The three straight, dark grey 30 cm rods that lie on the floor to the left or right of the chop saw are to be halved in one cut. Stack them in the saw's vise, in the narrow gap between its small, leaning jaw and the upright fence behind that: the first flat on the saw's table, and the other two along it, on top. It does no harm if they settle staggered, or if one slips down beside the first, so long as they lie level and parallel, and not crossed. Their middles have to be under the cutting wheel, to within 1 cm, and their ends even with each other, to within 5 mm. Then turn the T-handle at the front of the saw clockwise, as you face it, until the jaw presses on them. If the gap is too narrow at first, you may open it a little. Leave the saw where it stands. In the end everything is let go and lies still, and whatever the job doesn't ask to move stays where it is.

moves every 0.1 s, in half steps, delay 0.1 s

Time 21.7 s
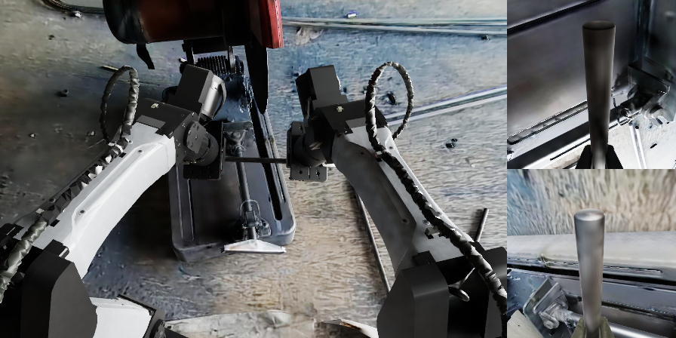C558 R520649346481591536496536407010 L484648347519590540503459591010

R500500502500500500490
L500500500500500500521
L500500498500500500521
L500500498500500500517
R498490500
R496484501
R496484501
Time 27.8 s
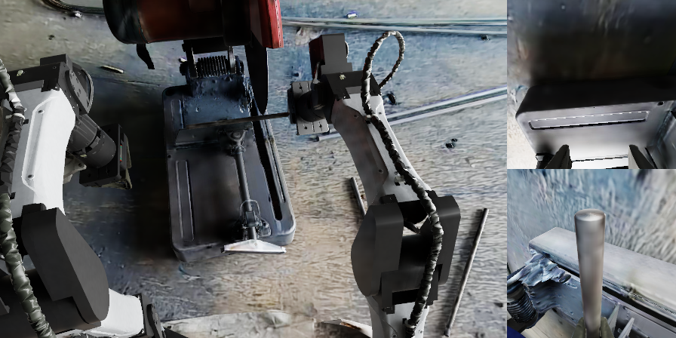C558 R521651378472581551513556418010 L443644335516598511484492598040

R503562503493500496490
R502568501493500496490
R504576501490500494490
R506582499486502495490
R506582499486502493490
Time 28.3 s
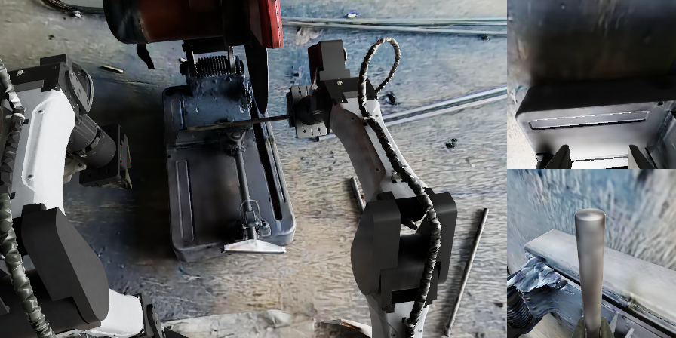C558 R521654379471581551513557419010 L443644335516598511484492598040

R506580499486502493490
R506586499484502492490
R506592499484502492490
R506596499483504490490
R507602496483504488490
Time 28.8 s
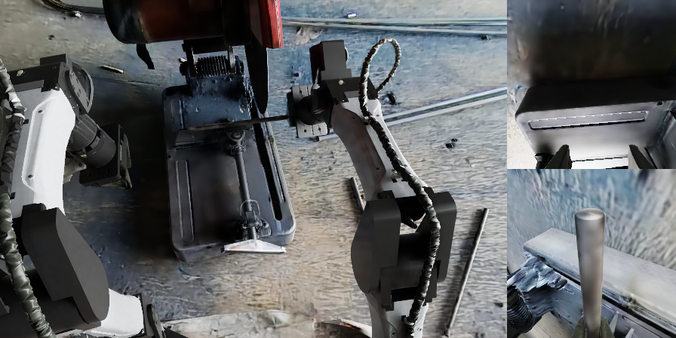C558 R521655379469581551513556418010 L443644335516598511484492598040

R507606496481504488490
R507610496481504488490
R507608494481504488490
R508604492480504486490
R510600489480506486490
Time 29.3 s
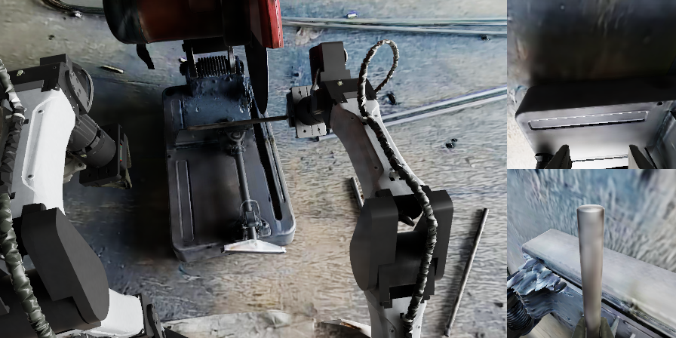C558 R521656380469580551513556418010 L443644335516598511484492598040

R508600490480506486490
R509598488480506486490
R509598488480506486490
R509594488480506486490
R511592485480506486490
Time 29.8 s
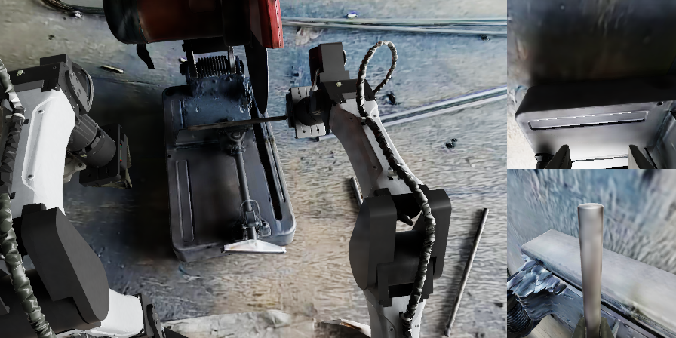C558 R521657381469580551513557419010 L443644335516598511484492598040

R511592485480506486490
R511590485480506486490
R510590483480506486490
R512588483480506486490
R512588483480506486490
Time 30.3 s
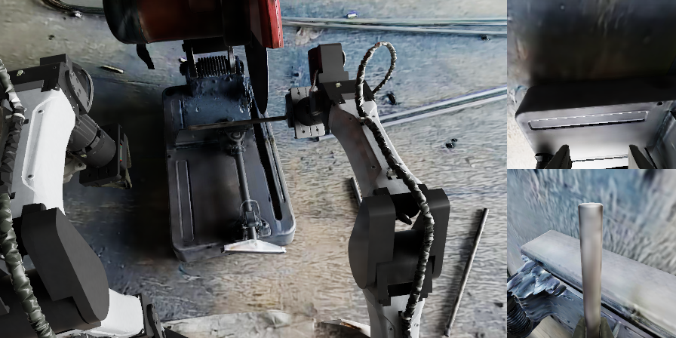C558 R520658381469580551513557419010 L443644335516598511484492598040

R512584481480504486491
R513580478480504486490
R513578478480504486490
R515576476478504487490
R515576476478504487490
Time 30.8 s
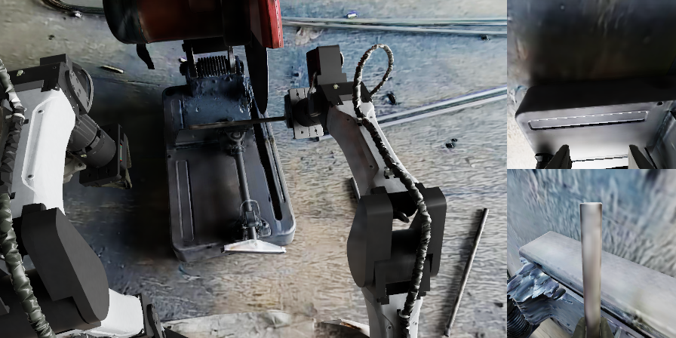C558 R520659382468580551512557419010 L443644335516598511484492598040

R515574476478504487490
R516572474478504487490
R516572474478504487490
R516572474480504486490
R516570474480504486490
R516570474480504486490
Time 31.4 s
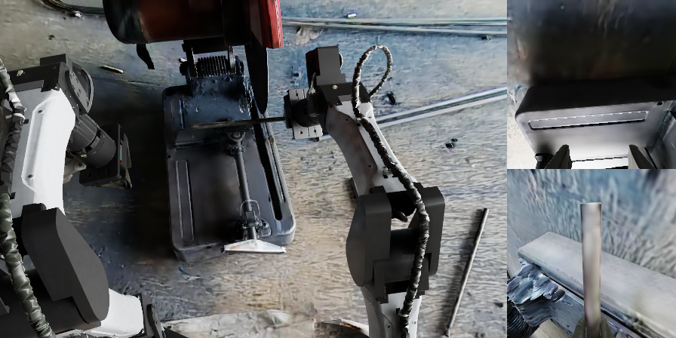C558 R520660382468580551512557419010 L443644335516598511484492598040

R516568474480504486490
R516568474480504486490
R516568474480504486490
R516568474480504486490
R516566474480504486490
R516566474480504486490
R516566474480504486490
R518566473480504486490
R516566474480504486490
R516566474480504486490
R500500500500500500490
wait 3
R503490493499502496490 L501500504500500492500
R503476487501504494490 L499498506502500483500
R507468484503508487490 L500496510503502477500
R508458480505512478490 L506494509504506474500
R511452477508516471490 L512494507504508474500
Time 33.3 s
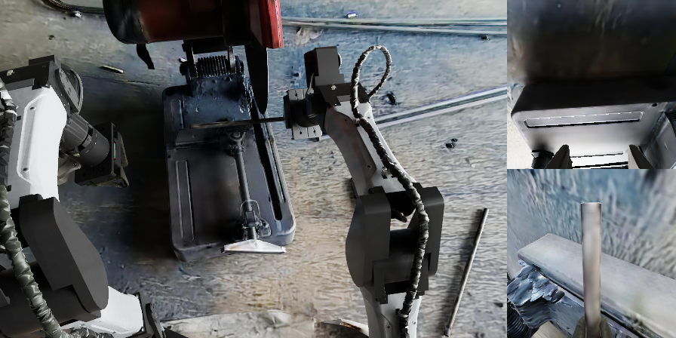C558 R520659382473581552512557419010 L441644337523596513482492598040

R511450475509516469490 L515494503503508477500
R511450475510516471490 L514494499502506481500
R508442480511514479490 L514492499501506485500
R511432479511508479491 L512494497501504487500
R509432479512506481491 L512494497500504490500
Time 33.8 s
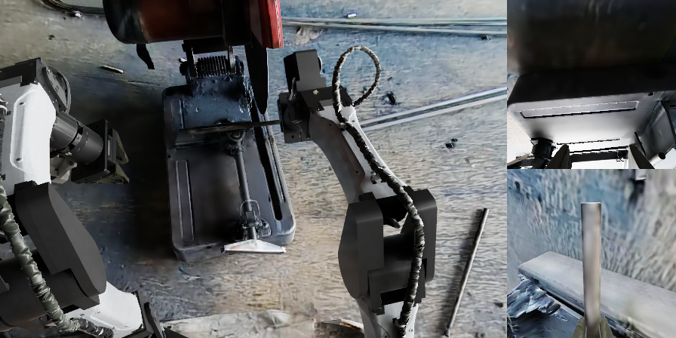C558 R521659380492582556513557419010 L442644338532594514483491598040

R511430479512506481491 L509496496500502492500
R511428479511506479491 L509496494498502492500
R510434481508502484491 L509496494499502494500
R509434486508500492491 L509496494499502494500
R508432490508498498490 L507498496
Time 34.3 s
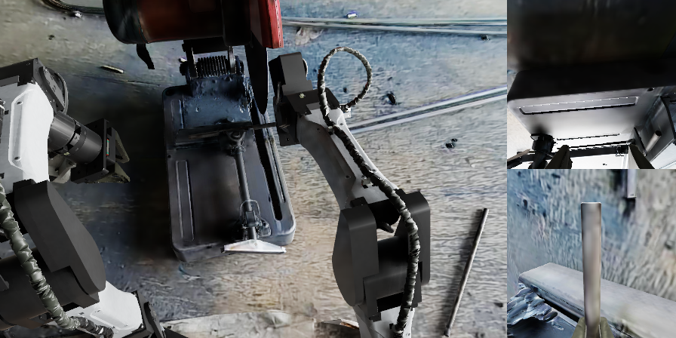C558 R521658378505581558516556419010 L442644338534593514483491598040

R506432490509496502490 L505498497
R504432491509496502490
R502432491509496504490
R502432491509496504490
R503436493509496504490
